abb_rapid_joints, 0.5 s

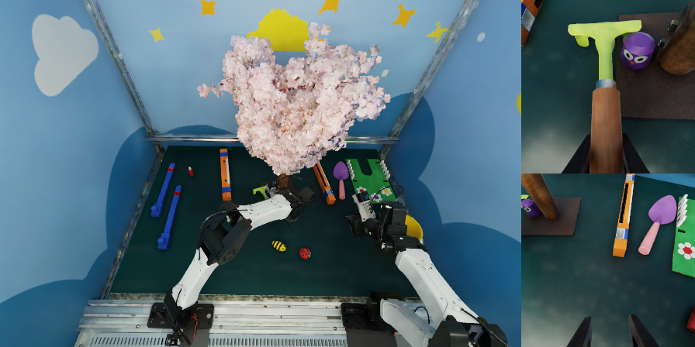R joints 1 56 31 -17 -17 -15, 294 -272 123, 72 25 -65, 33 -94 0, 33. L joints -50 129 100 -52 -38 -69, 373 11 51, 57 29 -77, 39 -92 -6, 22. Camera -126 62 870, 64 0 -77, 1 -100 1
T_ROB_R: MoveAbsJ [1.1,55.9,30.6,-17.4,-16.8,-14.5], vmax, fine, tool0;
T_ROB_R: g_MoveTo 32.8;
T_ROB_L: MoveAbsJ [-50.4,128.7,100.2,-51.8,-38.1,-69.2], vmax, fine, tool0;
T_ROB_L: g_MoveTo 21.9;

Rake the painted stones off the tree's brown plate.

T_ROB_R: g_MoveTo 33.4;
T_ROB_L: MoveAbsJ [-50.9,115.8,82.7,-36.8,-35.1,-57.1], vmax, fine, tool0;
T_ROB_L: g_MoveTo 0.0;
